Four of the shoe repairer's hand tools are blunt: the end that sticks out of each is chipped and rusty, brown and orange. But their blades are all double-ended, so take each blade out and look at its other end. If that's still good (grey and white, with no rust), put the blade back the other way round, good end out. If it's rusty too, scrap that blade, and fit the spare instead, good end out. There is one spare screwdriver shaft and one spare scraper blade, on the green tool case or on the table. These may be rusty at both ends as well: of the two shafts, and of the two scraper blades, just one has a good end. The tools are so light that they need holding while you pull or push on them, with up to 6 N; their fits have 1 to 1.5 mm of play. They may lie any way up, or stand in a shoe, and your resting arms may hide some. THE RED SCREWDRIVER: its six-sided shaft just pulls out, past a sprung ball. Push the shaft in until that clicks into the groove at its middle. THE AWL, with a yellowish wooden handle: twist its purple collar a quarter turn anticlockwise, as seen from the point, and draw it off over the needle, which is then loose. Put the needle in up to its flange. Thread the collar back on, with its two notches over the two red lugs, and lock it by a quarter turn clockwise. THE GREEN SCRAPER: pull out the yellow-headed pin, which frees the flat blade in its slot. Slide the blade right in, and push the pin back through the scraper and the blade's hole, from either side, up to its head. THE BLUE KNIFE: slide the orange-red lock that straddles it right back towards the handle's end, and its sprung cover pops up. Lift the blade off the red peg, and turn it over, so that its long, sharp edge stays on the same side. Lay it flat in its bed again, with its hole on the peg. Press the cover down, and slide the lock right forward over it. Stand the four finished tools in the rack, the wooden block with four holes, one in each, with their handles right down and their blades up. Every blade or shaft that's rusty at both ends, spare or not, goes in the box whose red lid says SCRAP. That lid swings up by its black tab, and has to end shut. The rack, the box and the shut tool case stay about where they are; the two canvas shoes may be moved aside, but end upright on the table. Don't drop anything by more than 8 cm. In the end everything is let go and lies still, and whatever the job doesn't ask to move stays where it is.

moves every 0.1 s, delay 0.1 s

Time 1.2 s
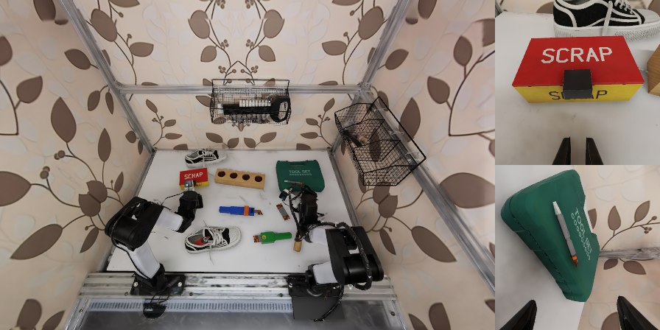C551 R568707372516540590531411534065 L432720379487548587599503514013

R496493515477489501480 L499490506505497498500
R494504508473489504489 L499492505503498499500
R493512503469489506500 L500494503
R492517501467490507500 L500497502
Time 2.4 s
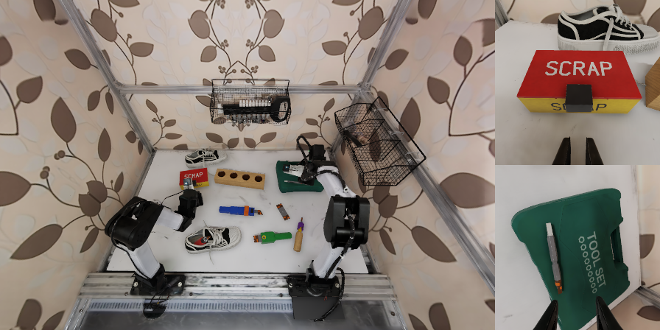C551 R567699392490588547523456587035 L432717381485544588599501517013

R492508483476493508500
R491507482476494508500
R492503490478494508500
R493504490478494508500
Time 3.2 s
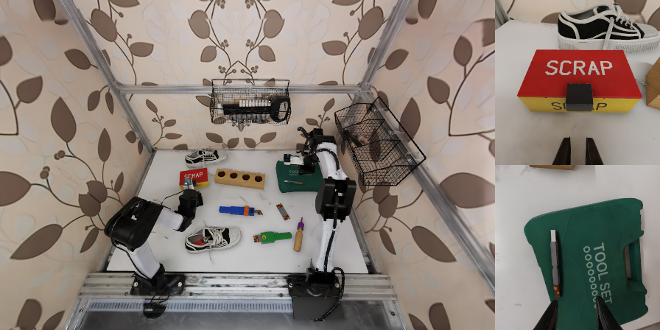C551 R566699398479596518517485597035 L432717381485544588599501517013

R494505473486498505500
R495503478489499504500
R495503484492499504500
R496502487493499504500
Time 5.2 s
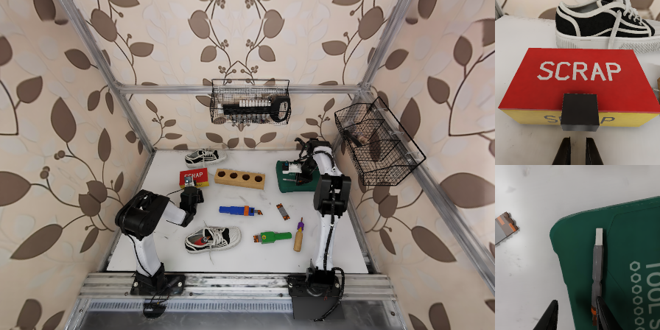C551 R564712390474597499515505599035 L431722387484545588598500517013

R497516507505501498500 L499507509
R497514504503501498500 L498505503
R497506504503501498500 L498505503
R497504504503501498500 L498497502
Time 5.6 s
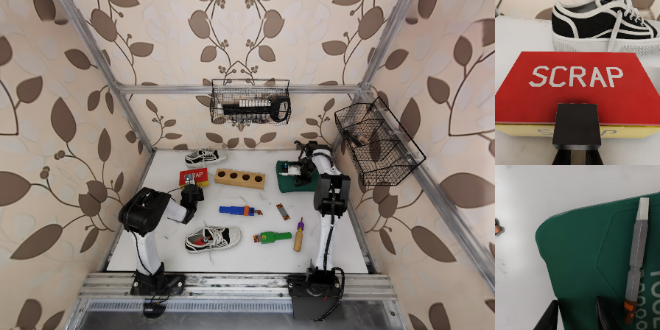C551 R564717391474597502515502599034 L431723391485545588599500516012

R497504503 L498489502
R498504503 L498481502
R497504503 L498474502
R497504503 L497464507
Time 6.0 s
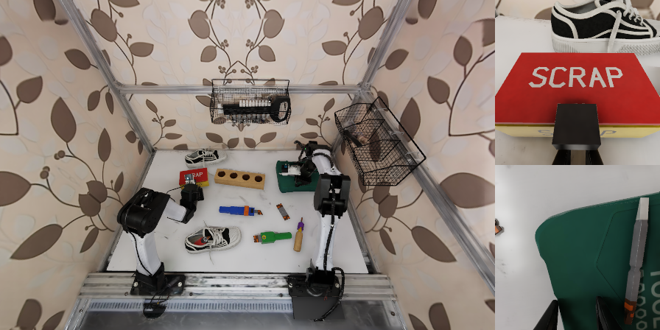C551 R564717391474597502515502599034 L431721391486546588599500516012

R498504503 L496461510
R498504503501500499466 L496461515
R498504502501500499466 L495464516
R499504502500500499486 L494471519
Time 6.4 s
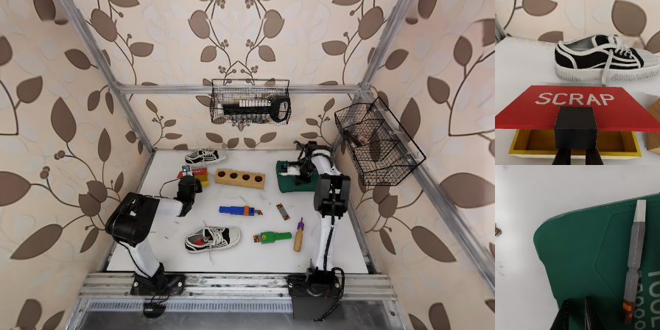C551 R563717392475597504516500599007 L430708396485542589599499517012

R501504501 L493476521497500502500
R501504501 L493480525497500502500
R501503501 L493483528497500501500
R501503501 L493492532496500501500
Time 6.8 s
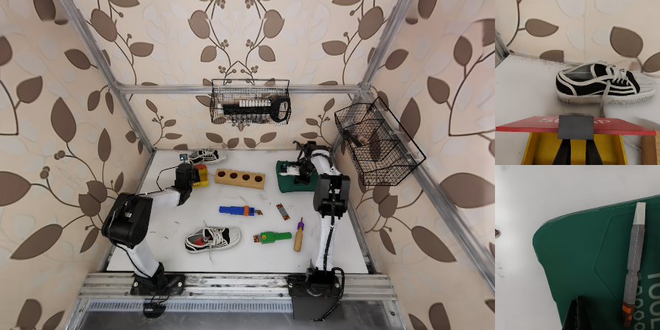C551 R563717392475597504516500599000 L429696405485541590598498517012

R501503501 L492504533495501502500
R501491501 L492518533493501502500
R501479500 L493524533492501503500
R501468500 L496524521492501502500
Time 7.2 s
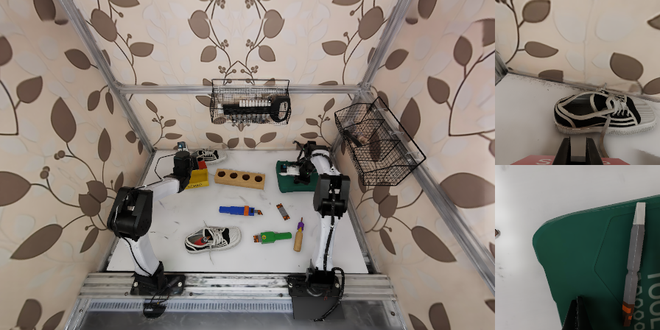C551 R563717392476597505516499599000 L426690417484538591598497518012

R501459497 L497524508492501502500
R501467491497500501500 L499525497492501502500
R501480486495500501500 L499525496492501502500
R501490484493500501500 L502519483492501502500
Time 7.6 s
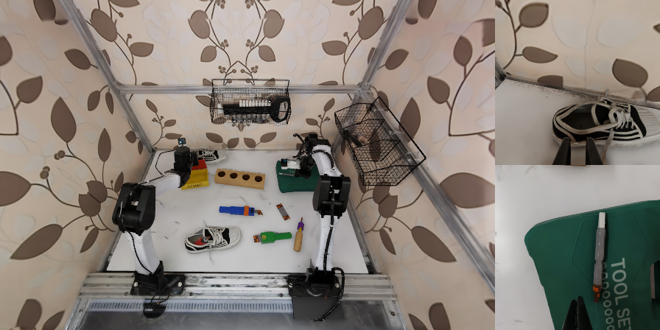C551 R563709397477597510515493599000 L425690422484538591598498518012

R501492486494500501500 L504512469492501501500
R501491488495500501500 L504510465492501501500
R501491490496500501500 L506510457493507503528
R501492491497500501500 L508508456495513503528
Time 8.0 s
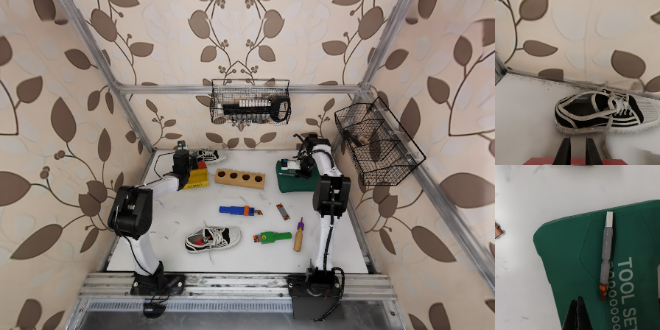C551 R563708394477597507515496599000 L426691416486541590599499516019

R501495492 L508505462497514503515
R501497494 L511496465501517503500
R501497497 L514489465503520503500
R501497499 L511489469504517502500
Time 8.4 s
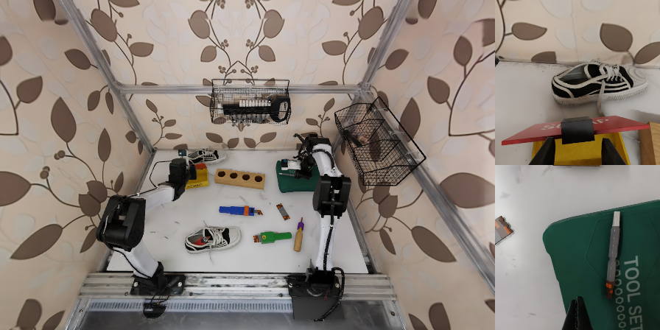C551 R563707392476597504515500599000 L428695403496547588600503503040

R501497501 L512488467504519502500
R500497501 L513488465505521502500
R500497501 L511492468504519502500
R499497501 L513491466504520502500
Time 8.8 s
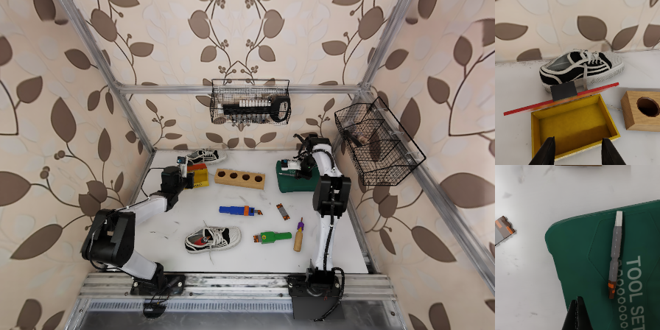C551 R563707392476597503515500599000 L431694392511547588599504485040

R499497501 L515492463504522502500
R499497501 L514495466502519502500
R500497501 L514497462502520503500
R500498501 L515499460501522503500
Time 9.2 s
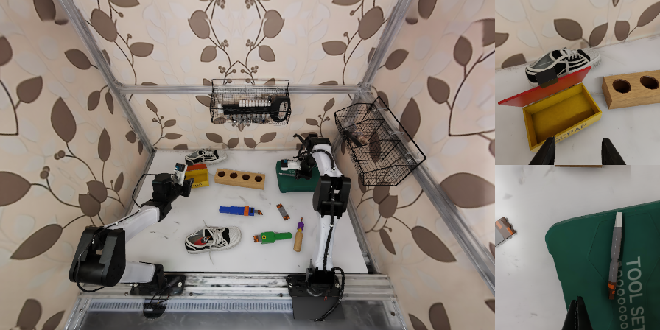C551 R563707392476597504515500599000 L433691382526544586595506468040

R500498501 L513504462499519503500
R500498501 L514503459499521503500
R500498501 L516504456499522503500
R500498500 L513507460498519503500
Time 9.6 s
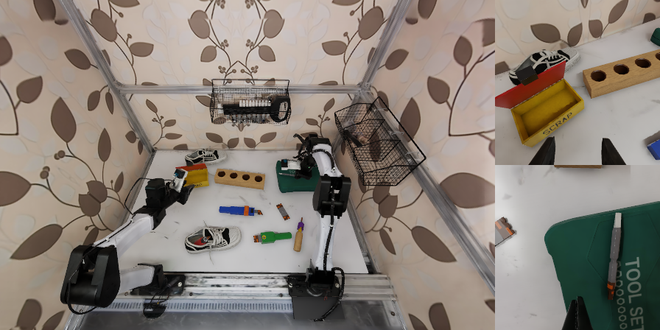C551 R563707392476597504515500599000 L436690372540544581587509452040

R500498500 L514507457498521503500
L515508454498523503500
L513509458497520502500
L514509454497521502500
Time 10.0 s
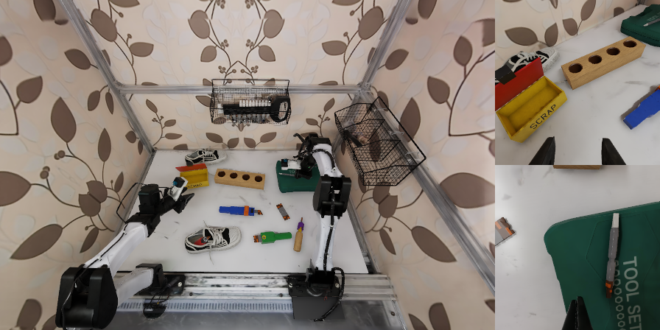C551 R563707393476597505515499599000 L438689362550545574578512439040

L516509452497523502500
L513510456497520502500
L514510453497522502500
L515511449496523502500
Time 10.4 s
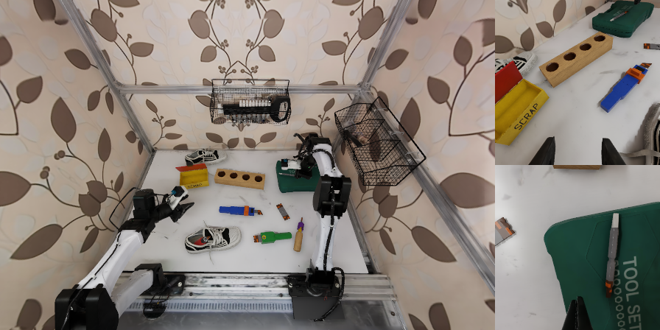C551 R563706393476597505515499599000 L441688350563546563564515425040

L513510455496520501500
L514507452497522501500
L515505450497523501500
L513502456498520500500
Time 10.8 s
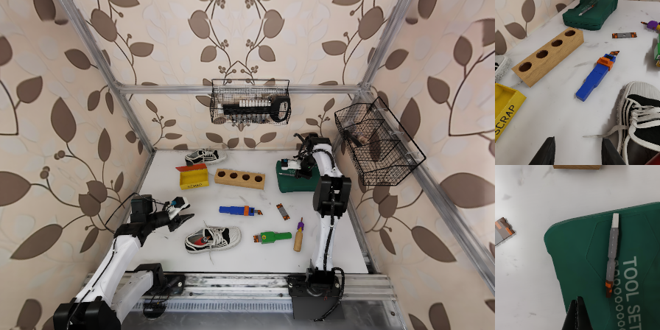C551 R563706393476597505515499599000 L444691338571550549549515414040

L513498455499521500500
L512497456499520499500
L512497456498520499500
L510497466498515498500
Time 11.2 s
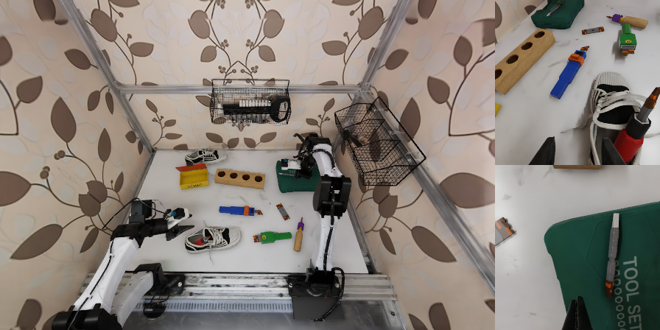C551 R563707393476597505515499599000 L447691327577553535531516406040

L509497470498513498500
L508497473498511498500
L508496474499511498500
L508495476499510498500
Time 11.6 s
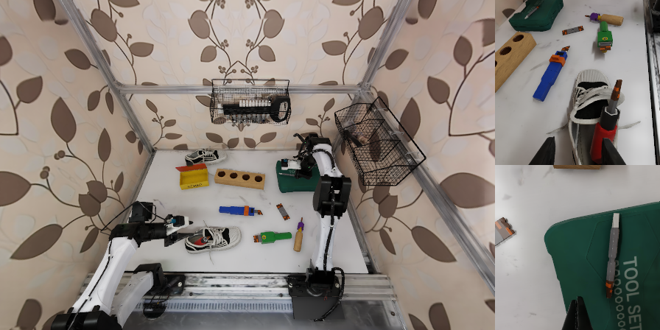C551 R563707393476597505515499599000 L448692321580554526521516403040

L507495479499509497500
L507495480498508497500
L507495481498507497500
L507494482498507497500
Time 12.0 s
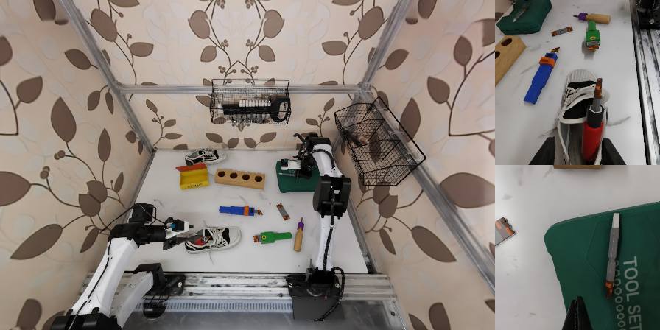C551 R563707393476597505515499599000 L449692316581555521514516402040

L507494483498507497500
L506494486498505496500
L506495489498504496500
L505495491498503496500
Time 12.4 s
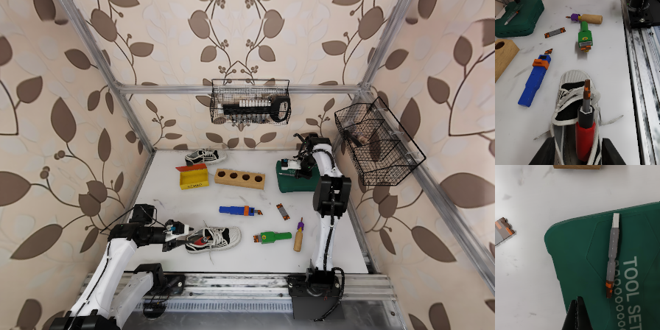C551 R563707393476597505515499599000 L449692314581556518510517402040

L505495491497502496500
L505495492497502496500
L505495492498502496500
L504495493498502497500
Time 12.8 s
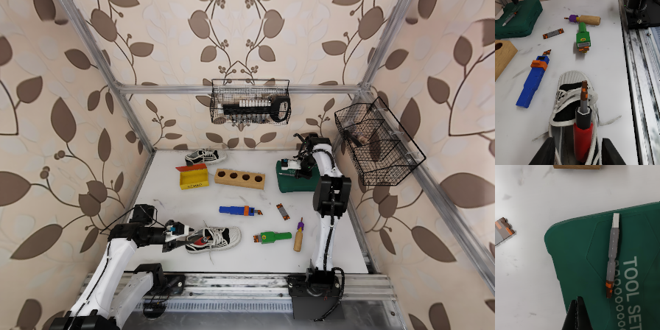C551 R563707393476597505515499599000 L450691313582555516509516402040

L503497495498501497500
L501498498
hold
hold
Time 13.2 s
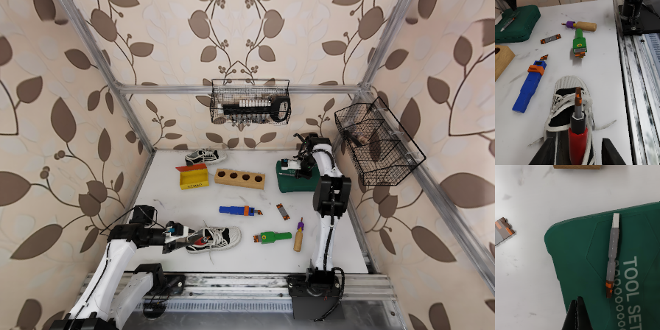C551 R563707393476597505515499599000 L451690312584553515508515401040

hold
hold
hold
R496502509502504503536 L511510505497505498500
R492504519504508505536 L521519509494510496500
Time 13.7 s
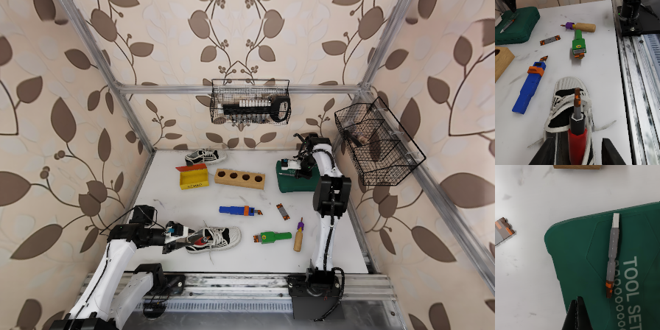C551 R563707393476597505515499599006 L451690312584552514507515401040

R490505524505510506524 L525523510493512495500
R488507532506513508500 L522523509495506497500
R486510539507516510500 L520516508
R486518534506513508500 L521512505503499498500
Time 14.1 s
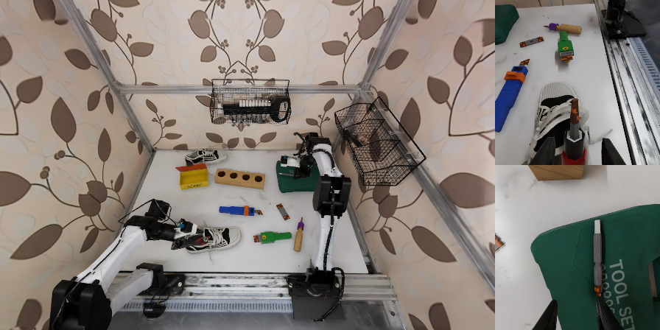C551 R561706397472595511524495597036 L458696313586550499495506400040

R488524525504508506500 L520512506502497499500
R489528517502504504500 L512511508501496500500
R488533511500502503500 L505508510501494501500
R489531509 L500506510502495502500
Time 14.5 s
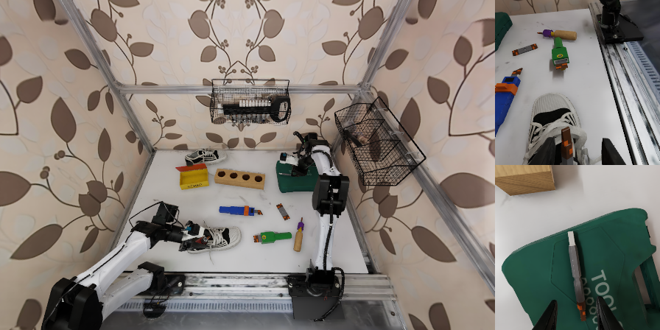C551 R560711403469593518532493594036 L464698312588547497492507401040

R490526507 L499508506501496503500
R492517508 L498508504501496503500
R493512507 L498509504501496503500
R493511505 L498507502501497502460
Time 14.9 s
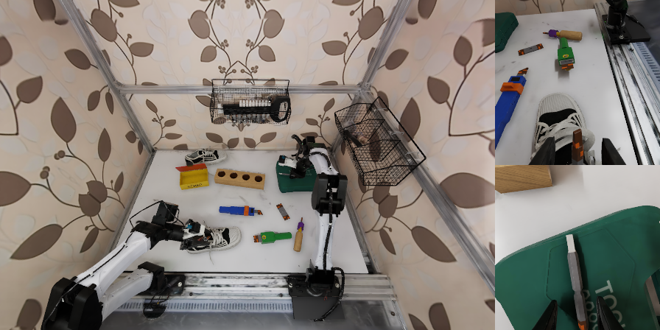C551 R559715404469593518533493594036 L464699314588548500495507400040

R493512504 L499504502501499502460
R493512504 L500501501501500501483
R494511503 L500501500500500501493
R495507501 L500501501500500501493
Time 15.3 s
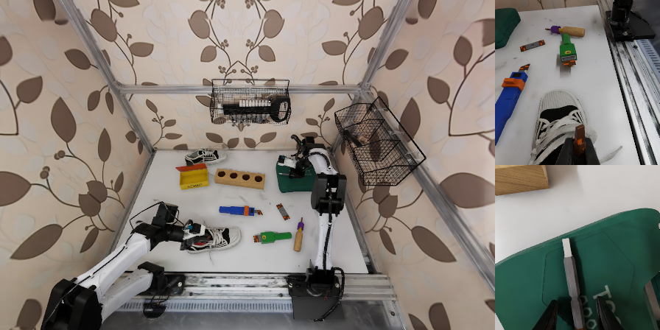C551 R558716404468593518533493594036 L464700314587549501497508400008

R496505501 L500501501500500500493
R497504501500500500464
R497505501500499500464
R499504502501499499485
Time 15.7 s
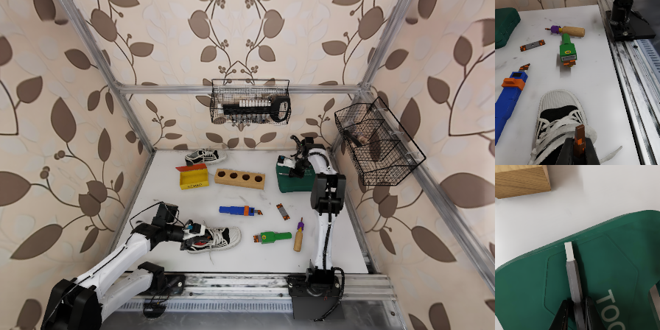C551 R558717404467593517534495594016 L464700314587549501497508400008

R503504500500500499492
R503504499499500499492
R503504499499500499492
R503504499 L504486500
R503503499 L509471499
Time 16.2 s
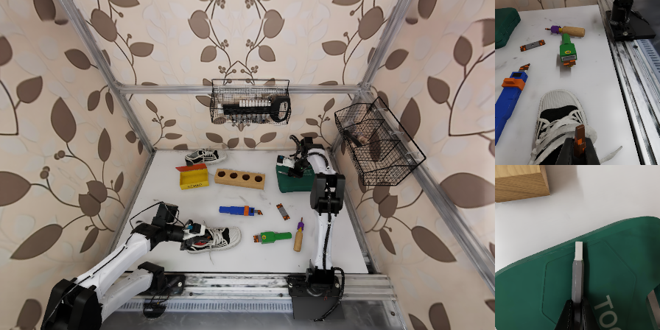C551 R557717405466592518533493594009 L464700314587549501497508400008

R503503499 L511466498
R503503499 L513455498
R503503499 L514450498
R503503499 L513453498
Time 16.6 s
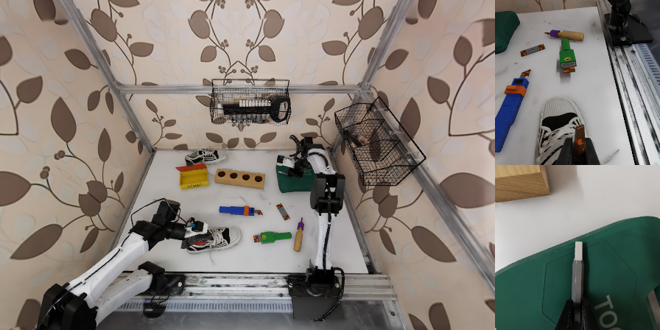C551 R557717405466592518533493594009 L467694314586551501496508400009

R503491499 L513450496
R503479499 L513448494497498499492
R503475498 L509459495497499499492
R503472498 L504474497497498499492
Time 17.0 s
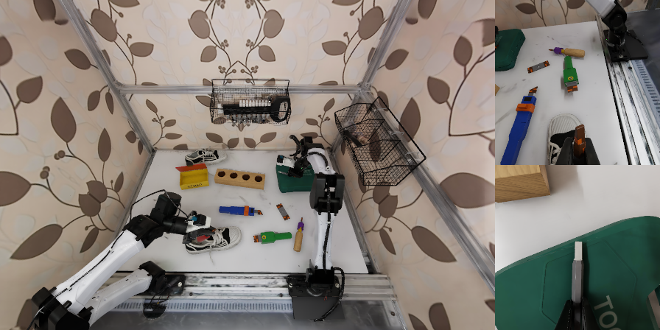C551 R557717405467593517533495594009 L472678314587550501495511401009

R502470497 L499492497496498500492
R502469498 L498497496496499501492
R501469499 L499494497
R501470499 L499493498
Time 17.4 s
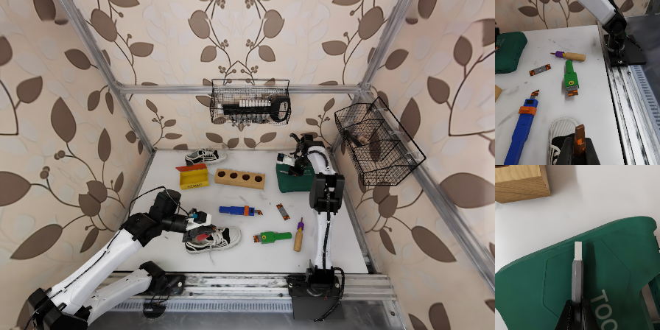C551 R557714405467593516533495594009 L473675314586551502497509400009

R501470498 L500492498
R501473498 L501492499
R501475498 L501494498
R501477499 L501496499
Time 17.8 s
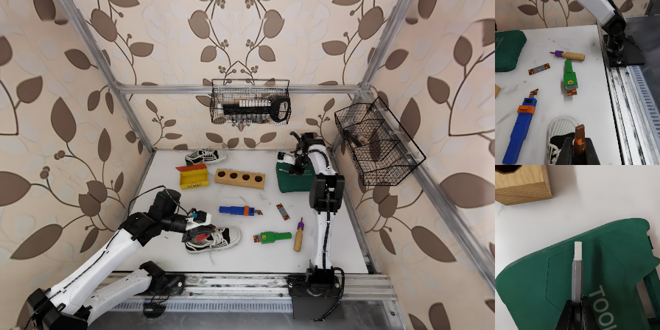C551 R557712405467593516533496594009 L473674313586551501497507400009

R501478499503500500492 L501497499
R501478500504500500492 L500498498
R501478500504500500492 L500498498
R501479500504500500492 L500498499
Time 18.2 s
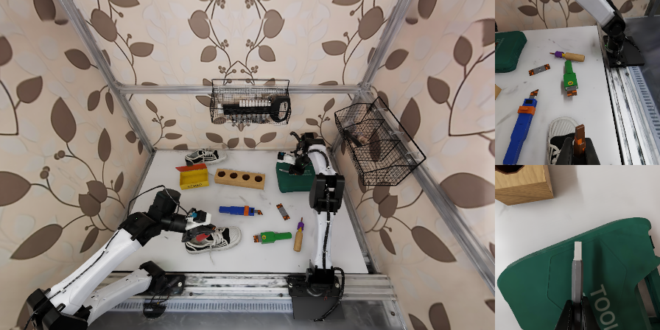C551 R557712405467593515533497594009 L473674313586550501497507400009

R501479501504500500492
R501481501504500500492
R501482501504500500492
R501487501503500500492
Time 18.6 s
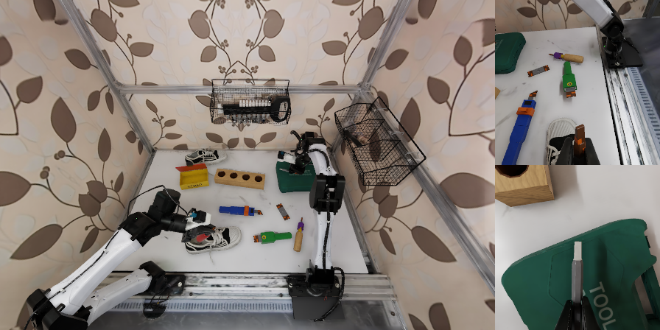C551 R557709405467593516533495594009 L473674313587550500496507400009

R500494501
hold
R500505500
R500505500
